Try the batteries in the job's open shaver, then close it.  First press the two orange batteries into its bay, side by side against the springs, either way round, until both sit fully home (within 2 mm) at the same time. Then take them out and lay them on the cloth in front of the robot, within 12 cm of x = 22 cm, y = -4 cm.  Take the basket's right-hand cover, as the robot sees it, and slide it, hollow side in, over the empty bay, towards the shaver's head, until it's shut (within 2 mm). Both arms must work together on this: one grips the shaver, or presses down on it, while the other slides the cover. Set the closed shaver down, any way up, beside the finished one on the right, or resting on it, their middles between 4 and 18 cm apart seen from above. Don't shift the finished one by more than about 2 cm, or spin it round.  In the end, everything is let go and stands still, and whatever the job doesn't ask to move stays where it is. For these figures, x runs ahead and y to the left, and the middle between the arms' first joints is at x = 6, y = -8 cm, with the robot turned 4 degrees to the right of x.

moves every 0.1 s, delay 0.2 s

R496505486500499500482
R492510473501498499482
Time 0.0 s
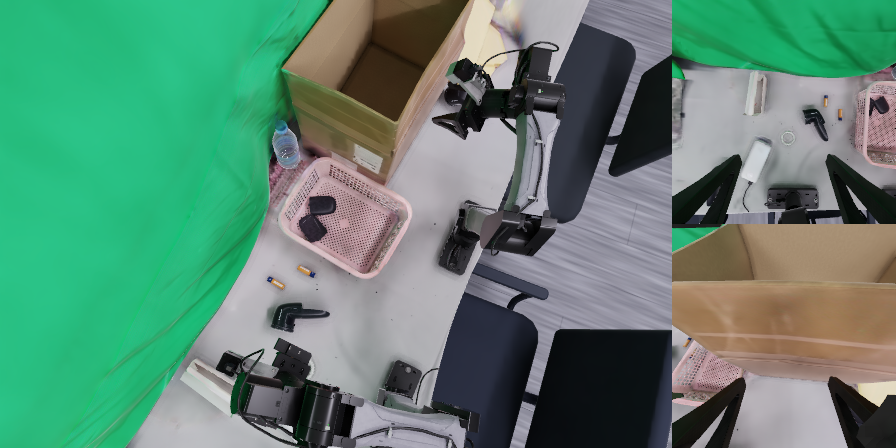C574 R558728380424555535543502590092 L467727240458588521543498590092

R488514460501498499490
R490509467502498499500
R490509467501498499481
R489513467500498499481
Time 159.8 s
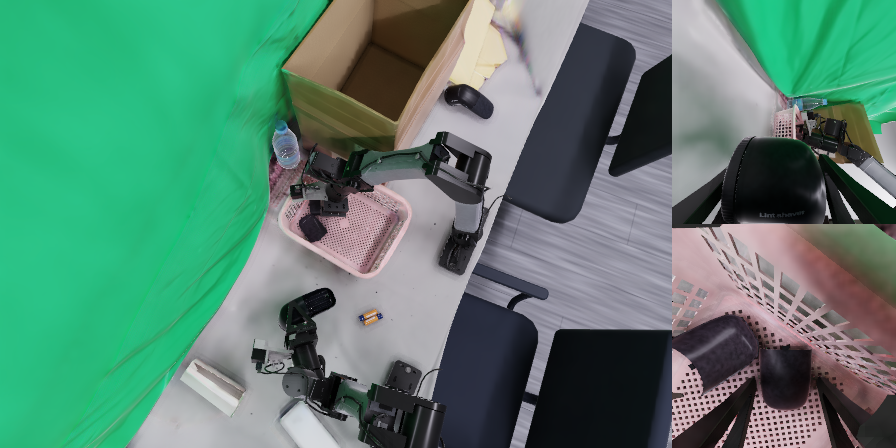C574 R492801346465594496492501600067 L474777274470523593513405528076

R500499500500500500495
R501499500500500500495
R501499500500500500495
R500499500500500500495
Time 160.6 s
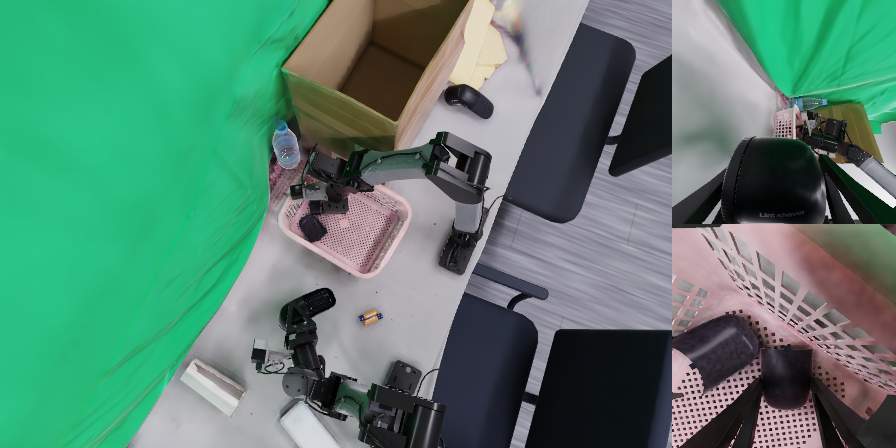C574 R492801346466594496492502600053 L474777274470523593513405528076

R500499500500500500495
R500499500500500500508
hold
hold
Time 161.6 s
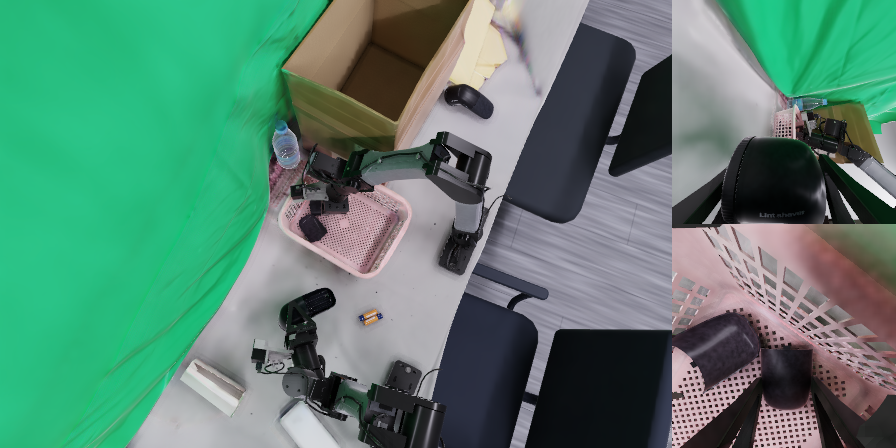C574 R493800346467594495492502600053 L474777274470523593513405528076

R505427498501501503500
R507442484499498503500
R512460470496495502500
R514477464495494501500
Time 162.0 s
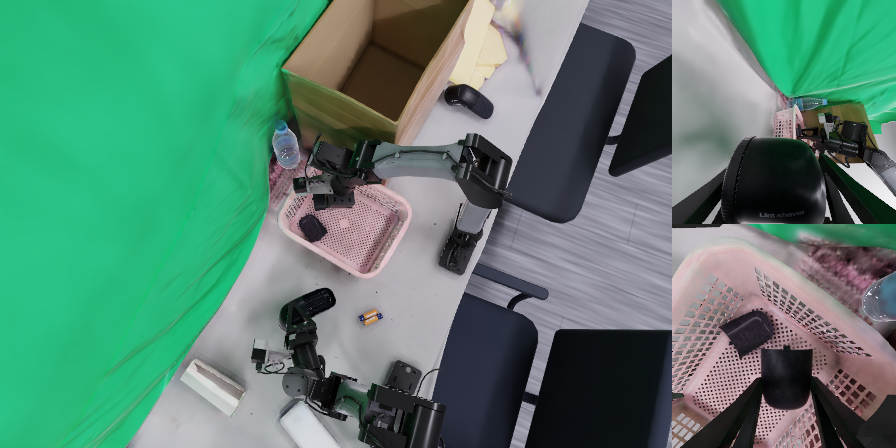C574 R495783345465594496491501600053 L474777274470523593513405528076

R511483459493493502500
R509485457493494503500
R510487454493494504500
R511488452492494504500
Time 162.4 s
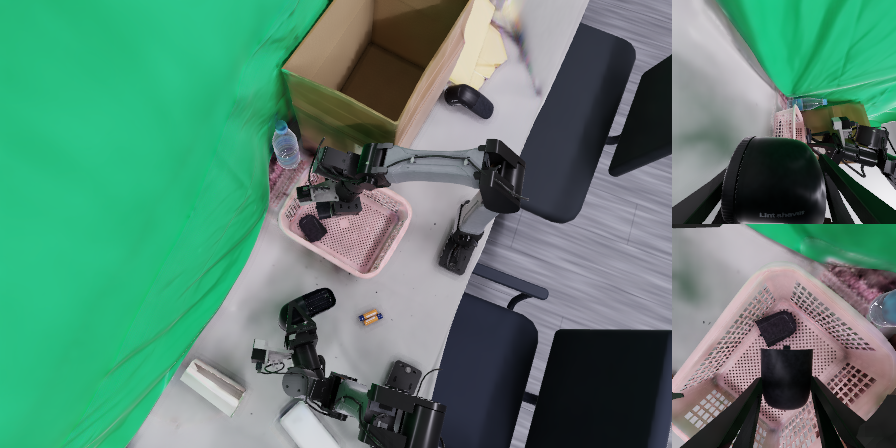C574 R498775335465593490482504598053 L474777274470523593513405528076

R510487453492495504500
R508487454492495504500
R508487454492495504500
R509488454492495504500
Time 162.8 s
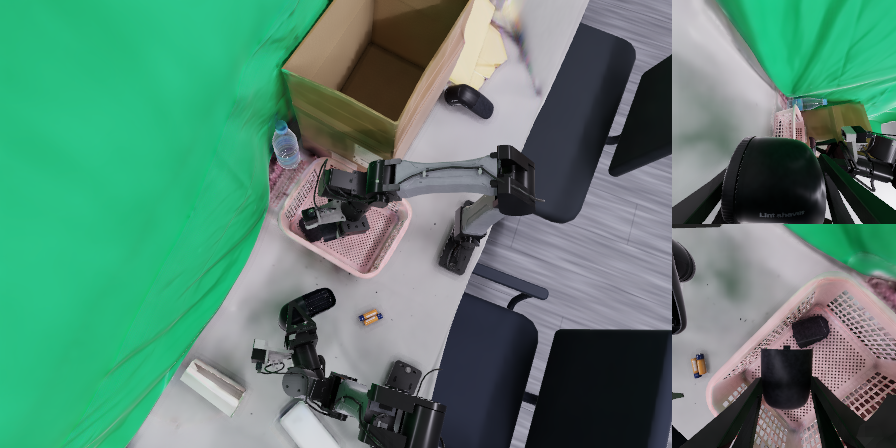C574 R500772320464591481472509596053 L474777274470523593513405528076

R508488455492496504500
R507487454491496505500
R505486455491496506500
R503486459492496506500
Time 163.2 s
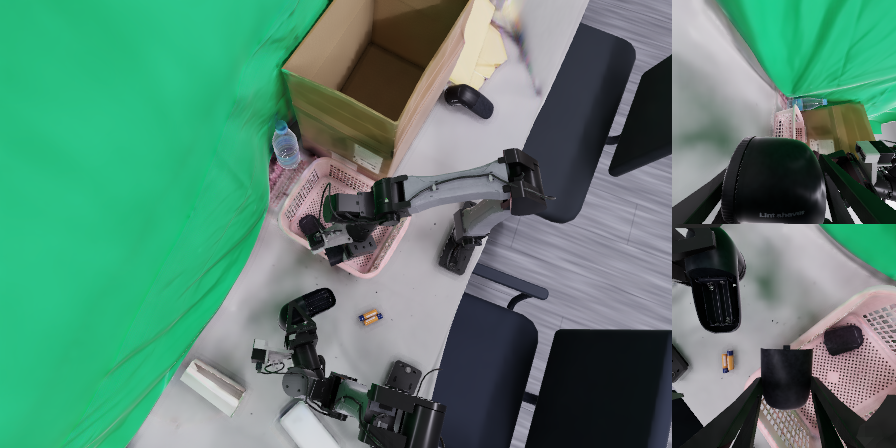C574 R504770306465590473464513592053 L474777274470523593513405528076

R499487469493498507500
R493489474493499507500
R489490477494500507500
R487491477494500507500
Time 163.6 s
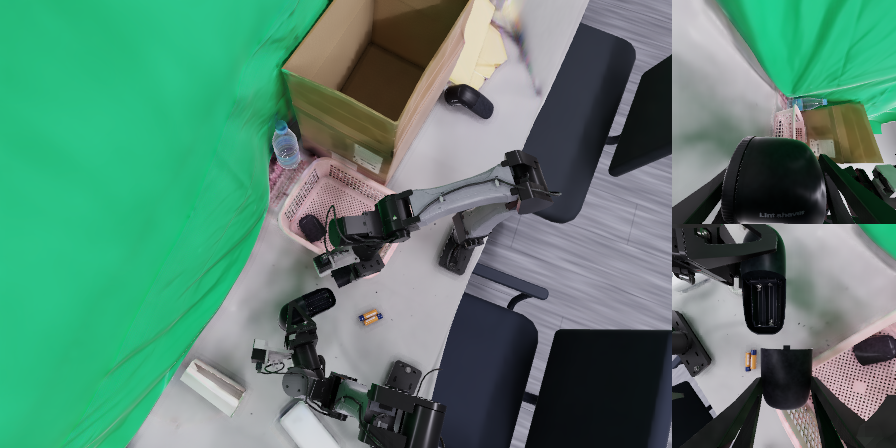C574 R507769294467588467457517589053 L474777274470523593513405528076

R487493480495500506500
R484495485495501505500
R482497488496502505500
R481497489496502505500
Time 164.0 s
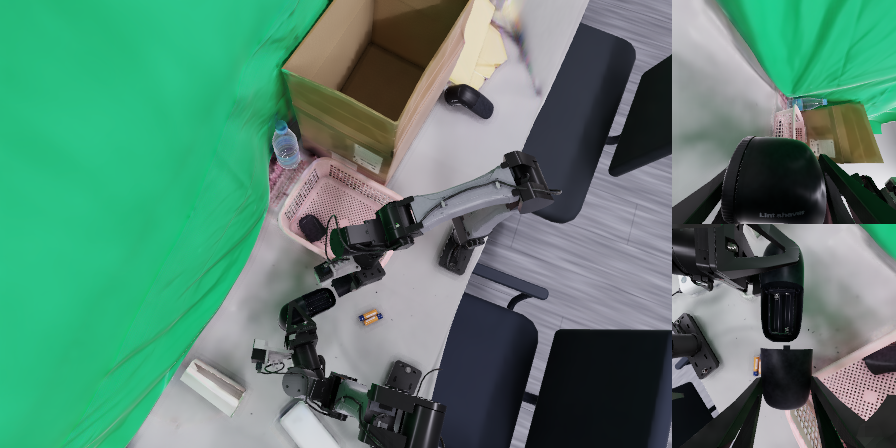C574 R506768289466587464455519587053 L474777274470523593513405528076

R480496488496502506500
R479495488496502506500
R479494489497501506500
R480492490497501506500
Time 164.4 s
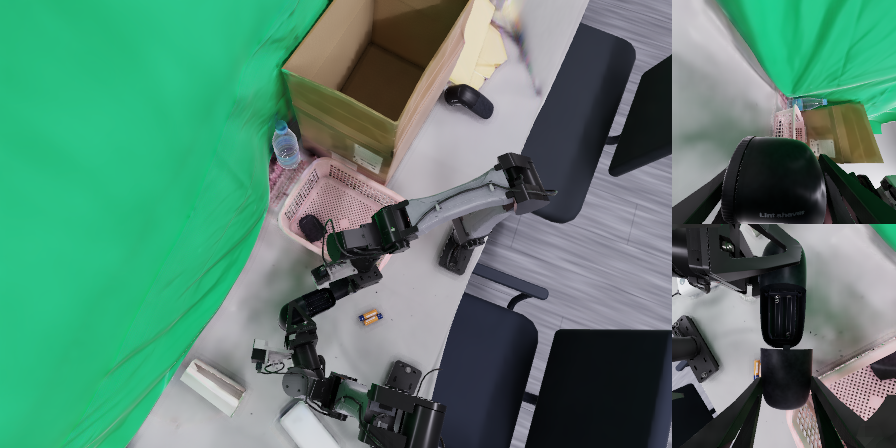C574 R505770288467587464456520587053 L474777274470523593513405528076

R482489492497501507500
R482487493497502507500
R484488493497502507500
R484488493497502507500
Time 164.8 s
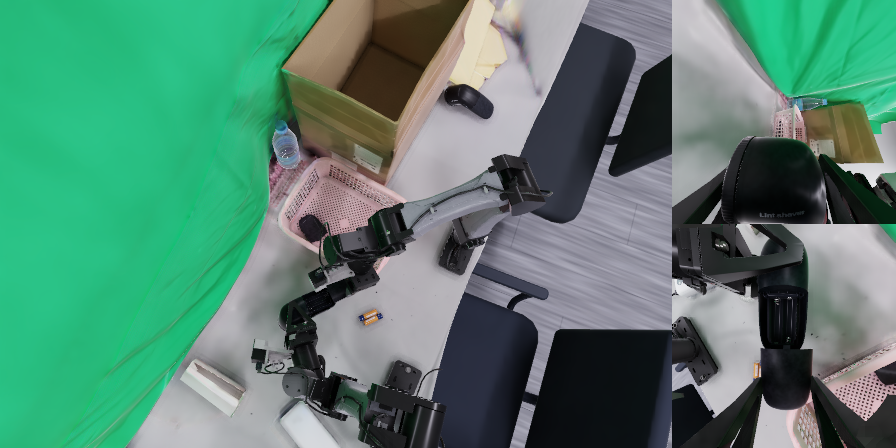C574 R504771287467587464456520587053 L474777274470523593513405528076

R484488493497501507500
R486490495497501506500
R489493497498501504500
R495497498
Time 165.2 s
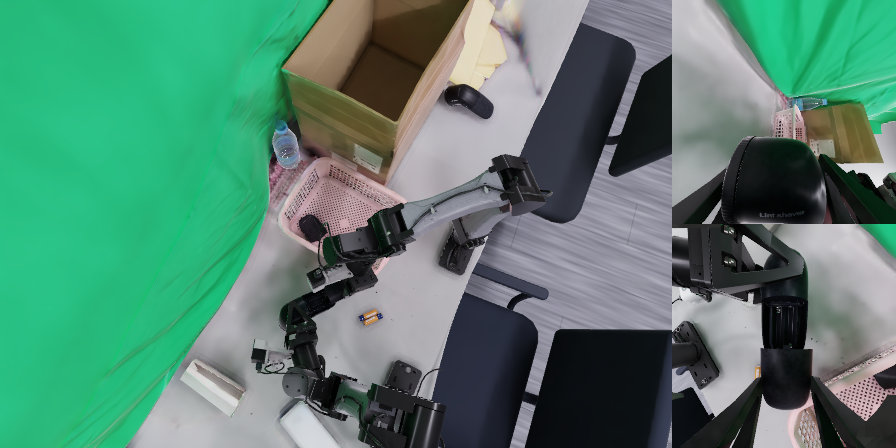C574 R502770286464586462456520587053 L474777274470523593513405528076

hold
hold
hold
hold
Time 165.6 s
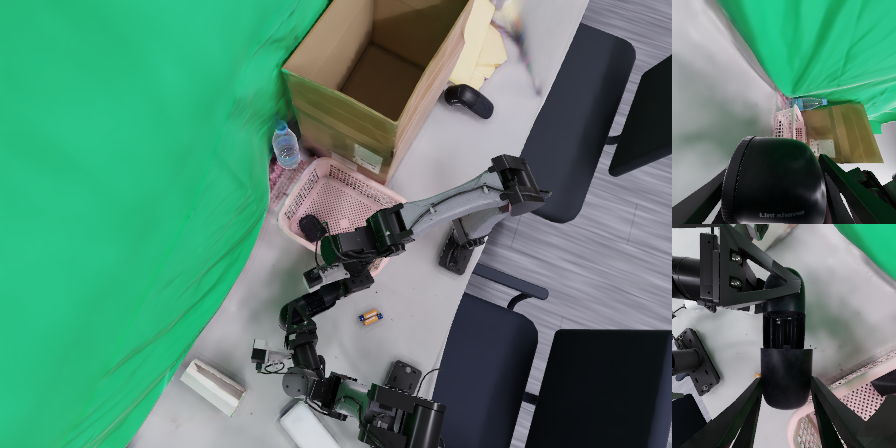C574 R500768285462584462456520588053 L474777274470523593513405528076

R497503497
R493505494
R493505494
R493505494
R493503495
R492503494500499500500
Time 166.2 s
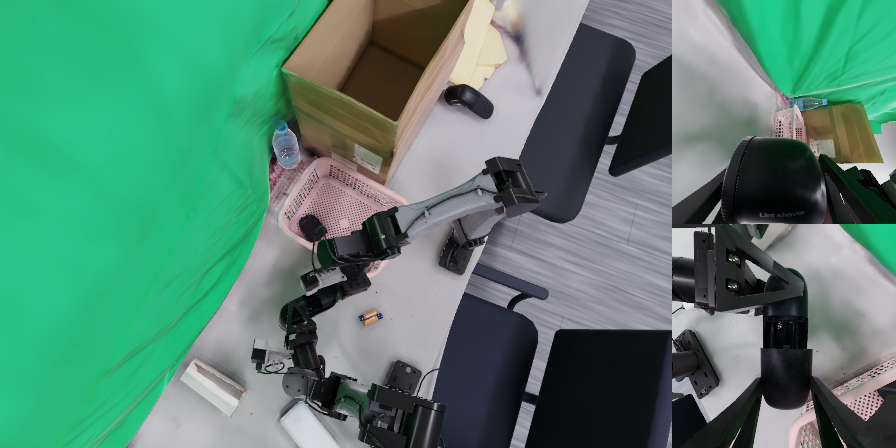C574 R498770283463584461456520587053 L474777274470523593513405528076

R494503496
R495504497
R496506497
R496506496
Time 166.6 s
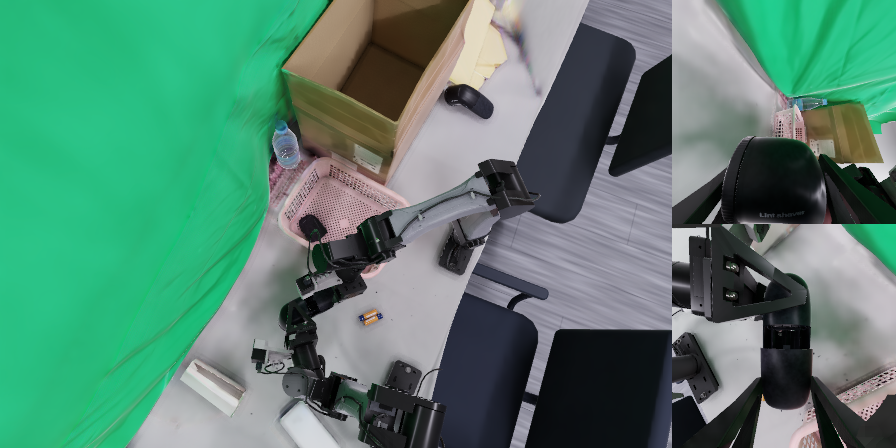C574 R496771282463584461455521587053 L474777274470523593513405528076

R497504497
R498502499
hold
hold
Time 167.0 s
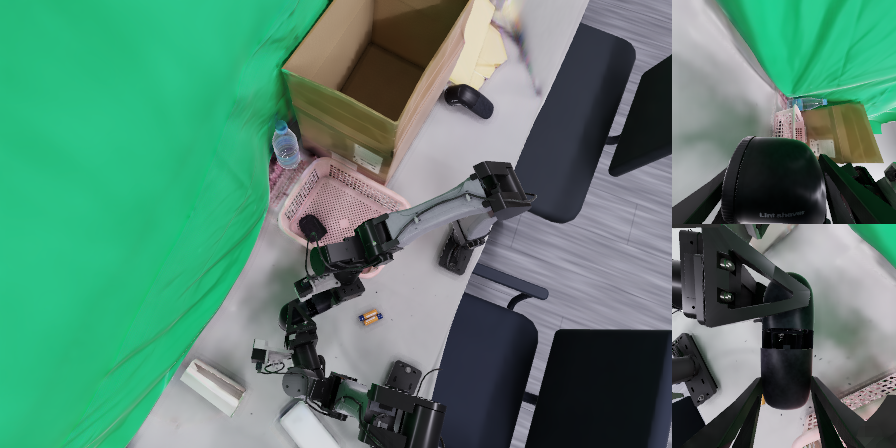C574 R495772281463584461455521587053 L474777274470523593513405528076

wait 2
R498502500
R497503500
R495503499
R494501498
R493500498
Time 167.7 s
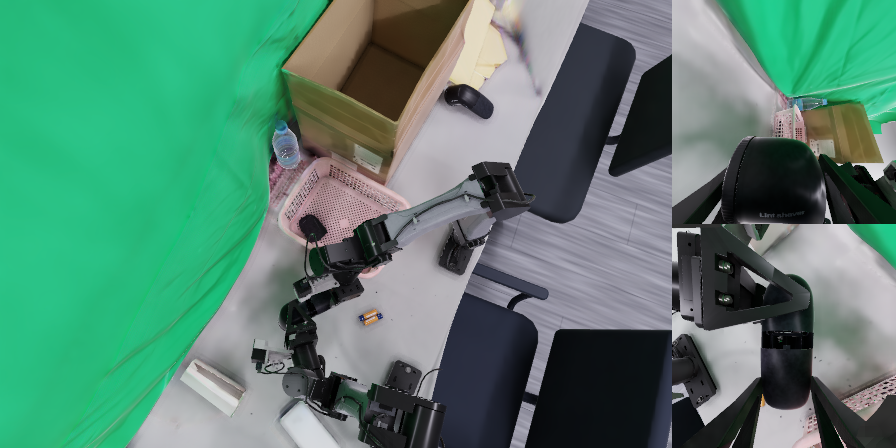C574 R495773281463584461455521587053 L474777274470523593513405528075

R493499497
R493500498
R492501497
R491502497
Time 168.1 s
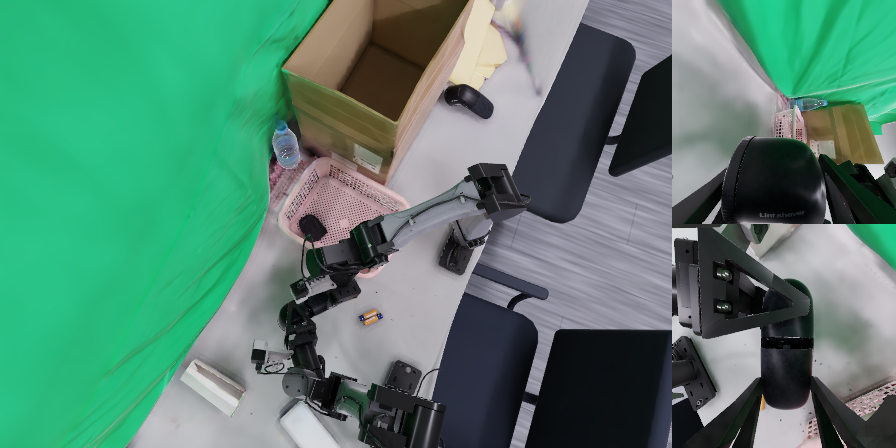C574 R493773280464584461455521587053 L473777274469523592513405528075

R490502496501500501500 L502499501
R488503495 L503499502
R486503495500499503500 L504499502
R484503494500498504500 L504499503
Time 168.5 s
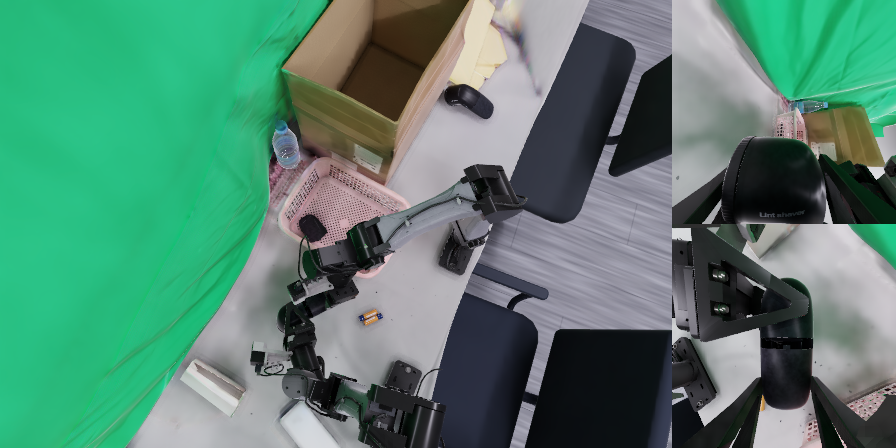C574 R492773279465585461455521587053 L472778273467524592513405529075

R483502494500498504500 L506498504502503499490
R483502494500498504500 L506498504502503499490
R482502493500497505500 L507498504502504499490
R482502494500497505500 L507497505502504499490
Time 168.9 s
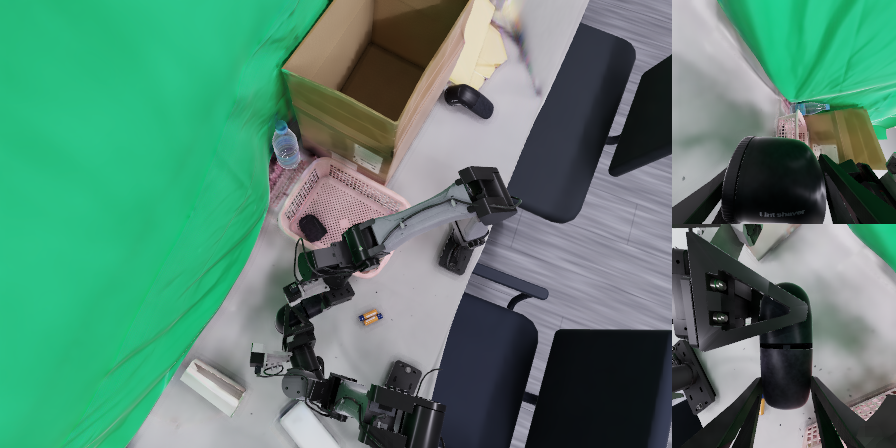C574 R490774279465585461455521587053 L471778272466525591513406530075

R481501493499497505500 L508497506502505499490
R480501493499496506500 L510496506503506499490
R480501492499496507500 L511496507503507499490
R482500493499496507500 L512496508503508499490
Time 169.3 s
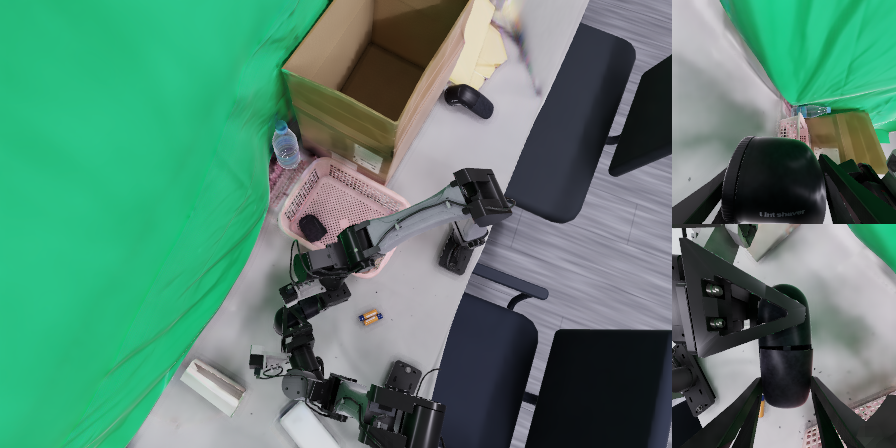C574 R488774278466586461455522587053 L470778272463525589512406532075

R483500493499496507500 L513496508503508499490
R483500494499496507500 L513496509503508499490
R483500494499496507500 L513496509503509499490
R484500494499496508500 L514496509503509499490
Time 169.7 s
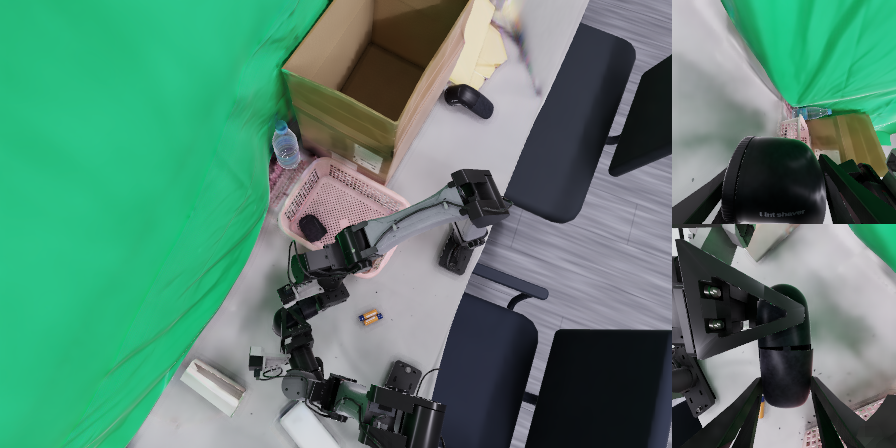C574 R488774278467586461455522587053 L470778271462526589512406532075

R484500494499496508500 L514496509503509499490
R484500494499496508500 L514496509503509499490
R484500494499497508500 L514496509503509499490
R486500494498495507500 L514495509503509499490
R488501496498494506500 L513496509503508499490
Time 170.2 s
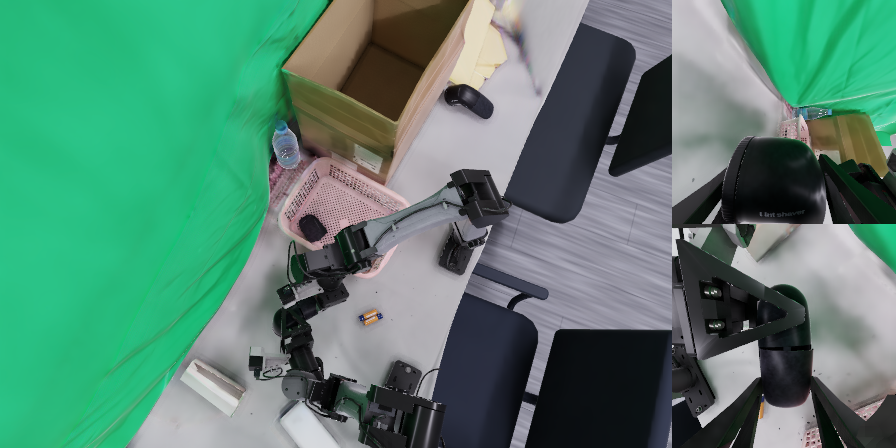C574 R487774278467586461455522586053 L470778271462526589512406532075

R490501496497493505500 L513496509503508499490
R492501497496492504500 L513496509503508499490
R494501496495492504500 L513496509503508499490
R496502496495491503500 L512496508503508499490
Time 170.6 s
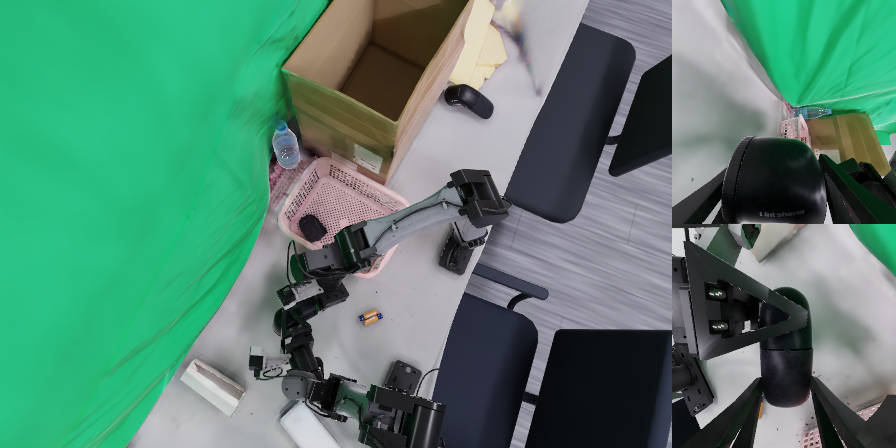C574 R487774278467586460452521585053 L470778271462525589512406532075

R496502496495493503500 L512496508503508499490
R496502496495494502500 L512496508503508499490
R496502495496495502500 L512496508503508500490
R496502495496495502500 L512496508503508500490
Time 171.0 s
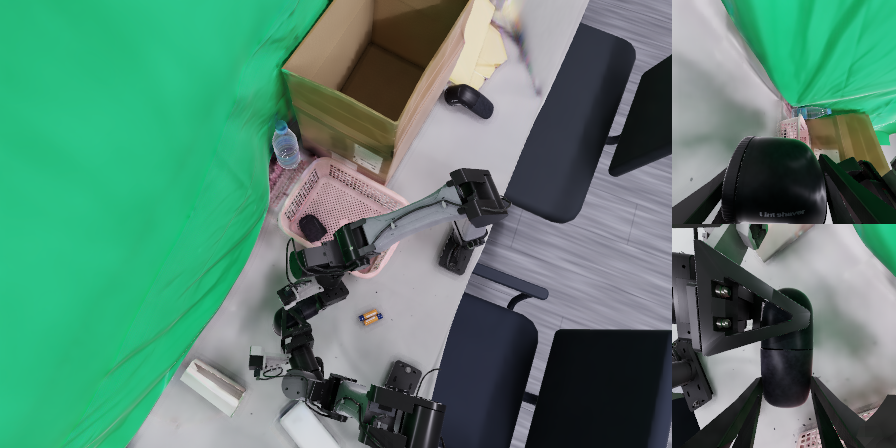C574 R487774278468585458449522583052 L470778271462525589511406532075

R496503495496495502500 L512496508503508500490
R496503495496495502500 L512496508503508500490
R496503495496496502500 L512496508503508500490
R496503495497496502500 L512496508503508500490
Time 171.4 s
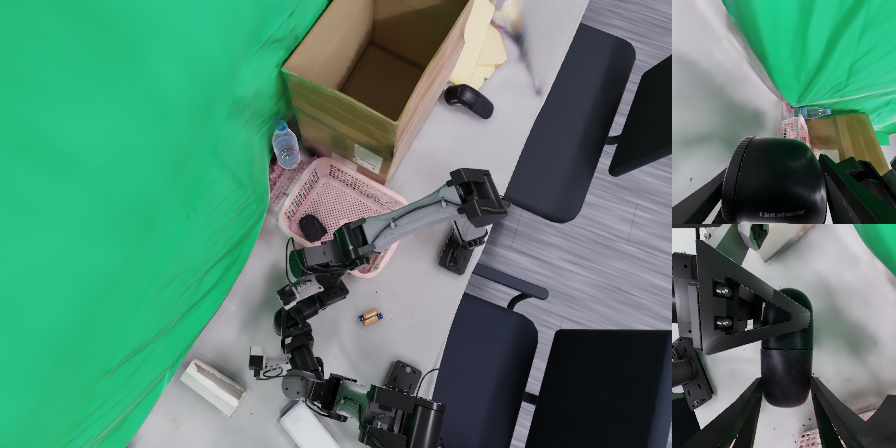C574 R487774278468585457448522583052 L470778271462525589511406532075

R494503494497496502500 L512496508503508500490
R492503494497496502500 L512496508503508500490
R489503493498497502500 L512496508503508500490
R487503493498497503500 L512496508503508500490
R488503493498498503500 L512495508503508500490
R488502494498498504500 L513495508503509500490
R488502494498498504500 L513495508503509500490
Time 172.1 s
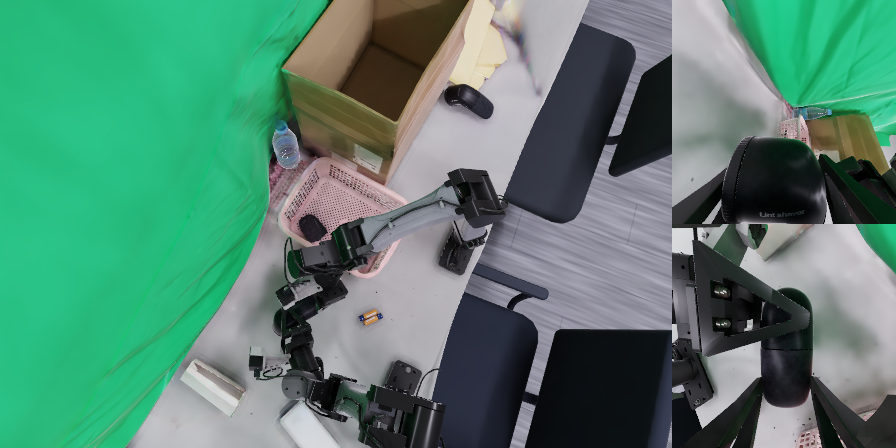C574 R487774278469585457448523583052 L470779271462526589511406532075

R488502494498498504500 L513495508503509500490
R488502494498498504500 L513495508503509500490
R488502494498498504500 L513495509503509500490
R488502494498498504500 L513495508503509500490
R488502494497498504500 L513495508503509500490
R492501496498499504505 L513495509503509500490
